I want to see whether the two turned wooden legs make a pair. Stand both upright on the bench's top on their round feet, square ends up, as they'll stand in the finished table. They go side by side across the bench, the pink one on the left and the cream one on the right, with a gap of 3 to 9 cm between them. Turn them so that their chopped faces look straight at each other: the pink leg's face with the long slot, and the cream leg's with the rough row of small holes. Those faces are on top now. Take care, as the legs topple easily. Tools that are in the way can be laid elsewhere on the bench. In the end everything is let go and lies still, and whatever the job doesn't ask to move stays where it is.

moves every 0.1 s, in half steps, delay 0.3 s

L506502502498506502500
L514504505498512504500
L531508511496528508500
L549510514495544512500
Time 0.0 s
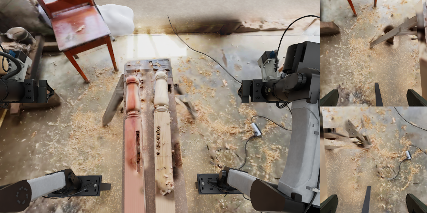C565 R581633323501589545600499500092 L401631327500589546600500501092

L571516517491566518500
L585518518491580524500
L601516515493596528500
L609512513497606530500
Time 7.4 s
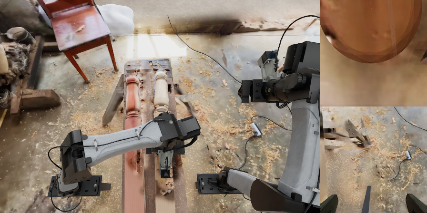C565 R581633323501589545600499500092 L506681287497600500400497501092

L488488507
L488488507500496498460
L488488507500496498460
L490488506500498498479
L498488506502500496486
L498488506502500496486
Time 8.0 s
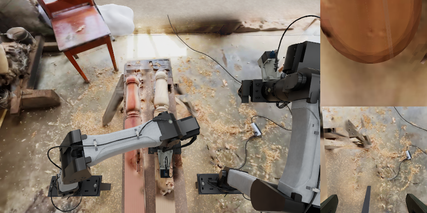C565 R581633323501589545600499500092 L504681287496600499400496500065

L498488506502500496486
L498488506
L498488506
L506438508505500488490
L512386509509500480490
L519342511513500467490
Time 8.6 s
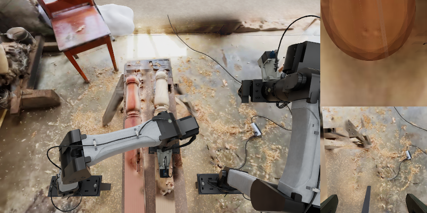C565 R581633323501589545600499500092 L504681287496600499400496500065

L527306513516500457490
L517302515520498449490
L491302512520496451490
L449330512518492459490
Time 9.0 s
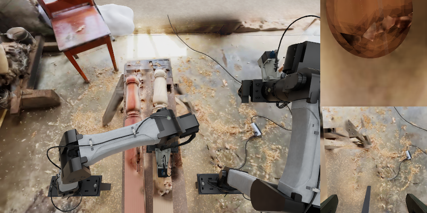C565 R581633323501589545600499500092 L504672287497600499400497500065

L425346515516490461490
L415362514516488463490
L408384508517488469490
L418408500515492475490
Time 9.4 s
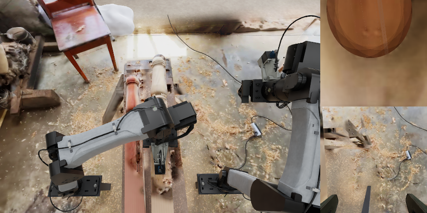C565 R581633323501589545600499500092 L501658289505600502400505498065

L430422497513494477490
L448432496513496479490
L458436498513496479490
L474440497513498479490
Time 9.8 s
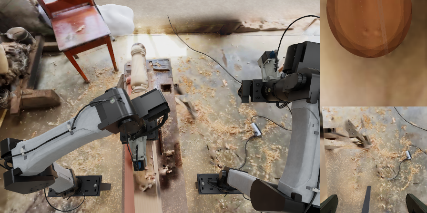C565 R581633323501589545600499500092 L487648291512599506401512492065

L486442497511500481490
L494444498511500481490
L496446498511500481490
L496446500511500479490
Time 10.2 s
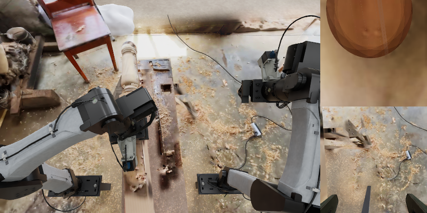C565 R581633323501589545600499500092 L481647291513599507401513490065

L496446500511500481490
L496446498511500481490
L498446498511500479490
L498446498511500479490
L498446498511498479490
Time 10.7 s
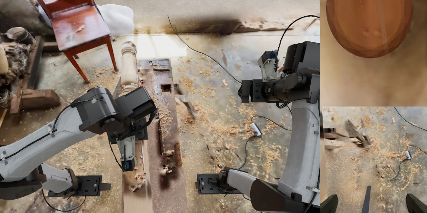C565 R581633323501589545600499500092 L480647291512599507401513491065

L498444498511498479490
L498444498511498479490
L498444498511498479490
L498444498511498479490
L498444498511498479490
L500448498511498481490
L502456500509500484490
L508470504508500490490
L510480506504500494490
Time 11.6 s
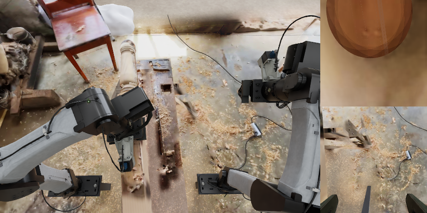C565 R581633323501589545600499500092 L479644290516598509402517491065

L510484506504500494490
L512484505504500494490
L510486506504498494490
L510486506504498494490
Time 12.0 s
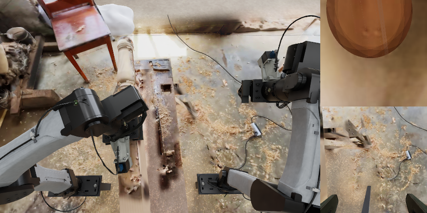C565 R581633323501589545600499500092 L479642290518598510402519491065

L510486506504500494490
L510486506504500494490
L510486506504500494490
L510486506504500494490
L510486506504498494490
L510486506504498494490
L510486506504500494490
L512484507504496492490
L512484509502494490490
L517480517501486484490
L519476523499478480490
L521468531497468472490
L520464533494460466490
L522456539492454460490
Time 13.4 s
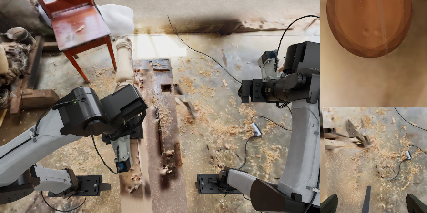C565 R581633323501589545600499500092 L480641292521597511403522487065

L520452539490450456490
L516452539484450455490
L518452541482450453490
L516452541480452451490
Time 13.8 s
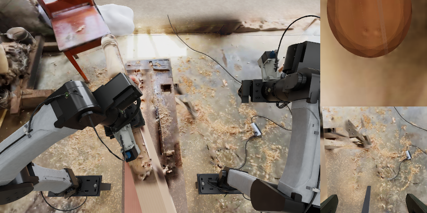C565 R581633323501589545600499500092 L481638299532593515413536466065

L516450539480452449490
L514446539480454447490
L512440537479456445490
L508430538481460443490
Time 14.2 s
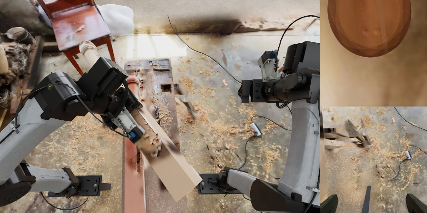C565 R581633323501589545600499500092 L482632309545586522435549441065

L506422538483462439490
R490502502498500502500 L502410538487466437490
R482504507 L498400536489468432490
R459510512494498508500 L491390532491472430490
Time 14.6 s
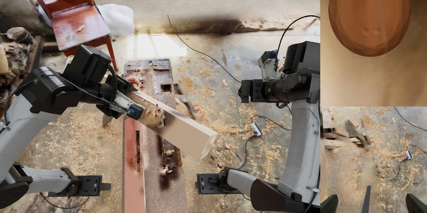C565 R581633323501589545600499500092 L480626318556577531466555424065

R437514517491498512500 L487380529495474428490
R407520516485500517500 L479370525499478428490
R385522515483502519500 L475364519501480426490
R366520506481504519500 L465362514503484426490
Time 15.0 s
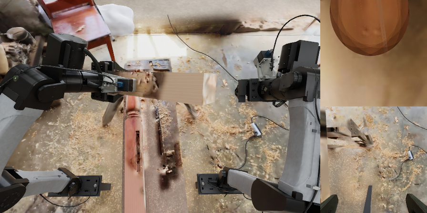C565 R576635325496590543600502504092 L475615329565562544502557418065

R356518497479508519500 L458364510503486428490
R353516483479512515500 L452370502501488428490
R353518473478514511500 L448376500499490430490
R360518456478514507500 L446384493497494430490
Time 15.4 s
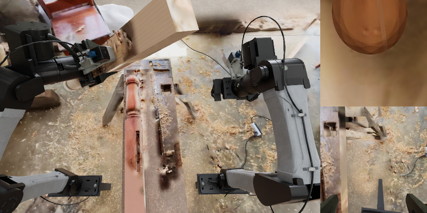C565 R553641326486595529599511510092 L466600337570541559537551422065

R363518446480516503500 L445390489495496430490
R371518432482516499500 L449400480493500434490
R374518422482516497500 L455406474493502438490
R386520411484516493500 L469418469496506448490
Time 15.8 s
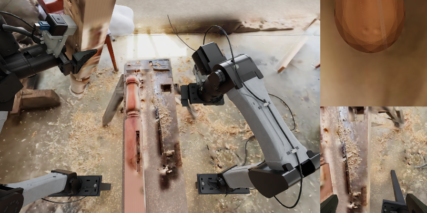C565 R528647319483597516598516510092 L452587343568520570563532430065

R392520407488516491500 L479426469498508458490
R402522406491516488500 L493438470503512470490
R408522410494514490500 L497446474507512478490
R416524424498514490500 L505454480511510485490
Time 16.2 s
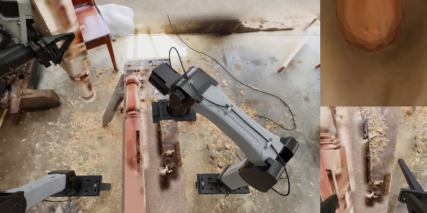C565 R507652302488599504599512510092 L442579343566507575575507434065

R421524434500512490500 L507462482512508493490
R428526449502510490500 L507466484514508497490
R432526461502506492500 L507464488516506499490
R445522475502506494500 L505464488516504499490
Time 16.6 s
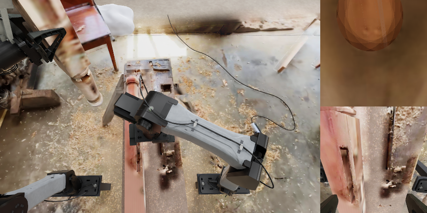C565 R492658287494600499599506509092 L441576342568503574574498432065

R453518482502504496500 L506464490516504499490
R467510489 L505464488516504499490
R476504491 L506464490516504499490
R484498495 L506464490516504499490
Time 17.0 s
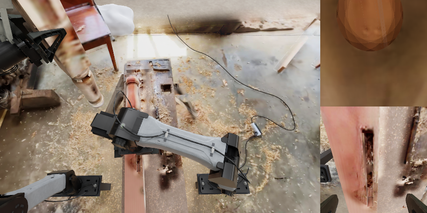C565 R482663281499600498600501509092 L441576341568503573573497432065

R488494499 L506464490516504499490
R490494500 L506464490516504499490
R490494500 L506464490516504499490
R490494500 L506464490516504501490
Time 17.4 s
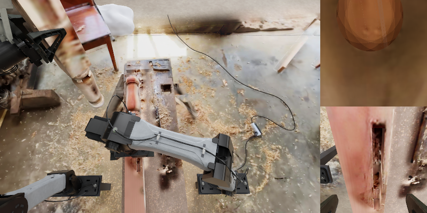C565 R480664280500600498600500508092 L441576341568503573573497432065

R490494500 L506468490516504501490
R490494500 L504474490512502501490
R490494500 L502476492510502502490
R494496500 L502478494510500502490
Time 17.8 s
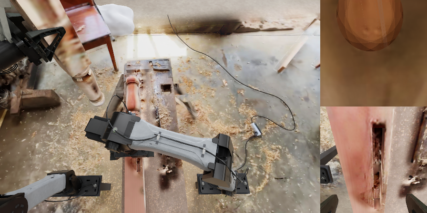C565 R480664280500600498600500508092 L441575341569501572572498431065

R496498500 L502478494510500502490
R496498500 L500478494510500502490
L500478494510500502490
L500482498508500502490
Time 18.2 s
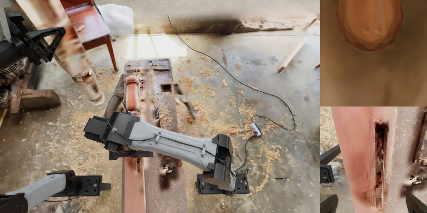C565 R479664280499600498600501507092 L442574341570501572572498430065

L500486500506500500490
L500490504504500500490
L500496506502500500490
L500496506
L500494506
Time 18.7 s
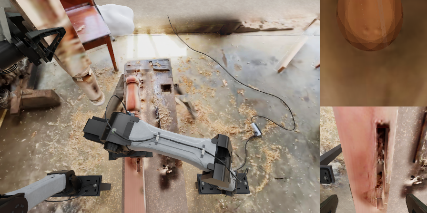C565 R479664280499600499600501507092 L442574341570501572572498430065

L500494506
L500494506
L500494506
L500494506
L500494506
L500494506
L500494506
L500494506
L500494506
L500496506
L500498506
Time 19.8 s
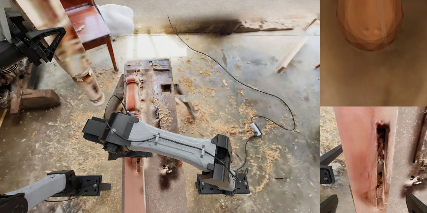C565 R479664280499600499600501507092 L442574341570501572572498430065

L500498506
L500498506
L500498506
L500498506
L500498506
L500498506
L500498506
R500506500 L500498506
R498512498500498500500 L500498506
R496528496 L500498506
R498544494 L500498506
R504558494 L500498504
R508554494500498494500
R510546496 L500494498
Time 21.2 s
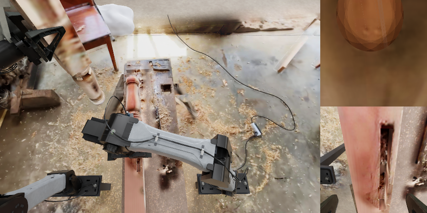C565 R477666280498600500600502508092 L442574341570501572572499430065

R510530496 L500492496
R512526497 L500492496
R510524500 L500492496
R510524500 L500492496
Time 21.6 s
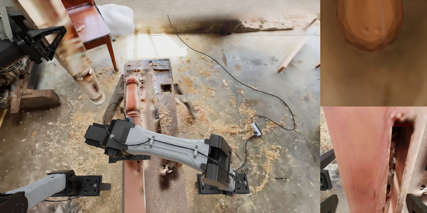C565 R477674279500600499600500509092 L442575342570501572572498430065

R512522499 L500492496
R510520500 L500492496
R510520500 L500494496
R510518500 L500494496
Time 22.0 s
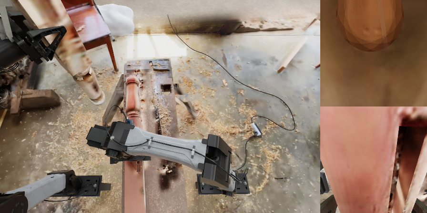C565 R477677279500600499600500509092 L442575342570501572572498430065

R512514499
R512508499
R510506500
R510504500
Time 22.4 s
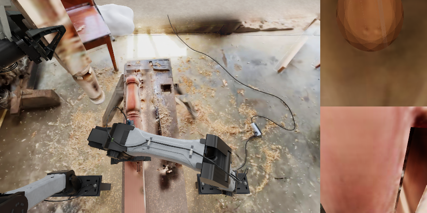C565 R477679279500600499600500509092 L442574342570500572572499430065

R508500500
R506496500
R506496500
R506496500
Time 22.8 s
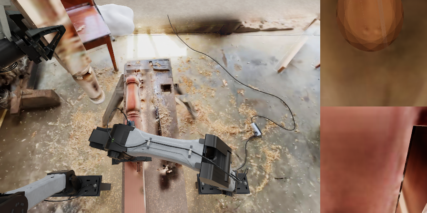C565 R478680279501600499600499509092 L442574342570500572572499430065

R506496500
R506496500
R504494500
R502492500
R500490500
R500494500
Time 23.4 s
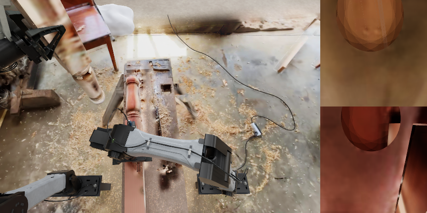C565 R479681279502600499600498509092 L442574342570500572572499430065

hold
hold
R500498500500500502460
R500498500500500502460
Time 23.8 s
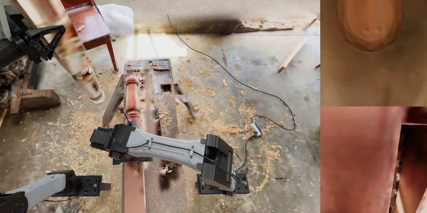C565 R479680279501600500600499509092 L442574342570500572572499430065

R500496500500500500479
R504496500500500500487
R502496500500500500487
R502496500500500500487
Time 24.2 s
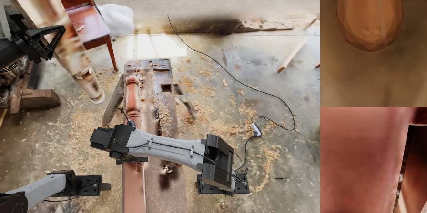C565 R478681279500600500600500509064 L442574342570500572572499430065

R502496500
hold
R508456502
R514414501
R538400504
R541392512503500516490
R541402522507500530490
R567406523507502530490
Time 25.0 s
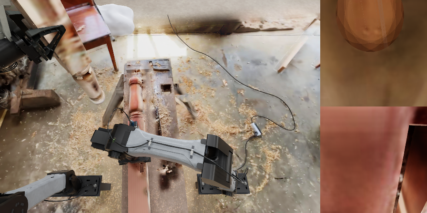C565 R486678277513599497599487509064 L442574342570500572572499430065

R585426522507502524490
R579450520507502520490
R559476517507500520490
R543490514507498518490
